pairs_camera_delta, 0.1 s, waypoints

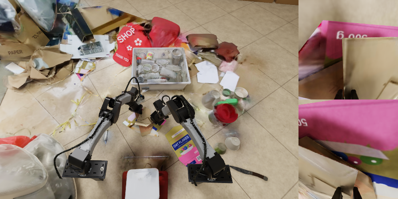R 24 168 1272, -42 41 81, 67 74 -2, 16. L -69 105 1311, 42 56 71, 79 16 -59, 11. Camera 1217, 0 -53 -85

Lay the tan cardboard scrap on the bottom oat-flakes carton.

R: position x=-12 y=-11 z=+5 rotation rx=+3.2 ry=-4.6 rz=+0.3 grip=+1 | L: position x=+1 y=+22 z=-5 rotation rx=-5.9 ry=+2.8 rz=+0.4 grip=-1
